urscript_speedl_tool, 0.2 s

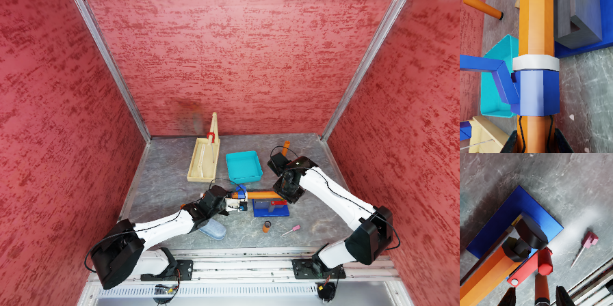R 232 724 360, 11 99 11, 72 0 -69, 35. L 6 771 385, 52 58 63, 4 72 -69, 28. Camera 888, 0 77 64, 100 0 0

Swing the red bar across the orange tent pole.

speedl(in_tool([0.000, 0.004, 0.000, -0.01, 0.01, 0.00]), a=5) # right
rq_move(163) # right
speedl(in_tool([0.000, 0.000, 0.000, 0.00, 0.00, 0.00]), a=5) # left
rq_move(255) # left
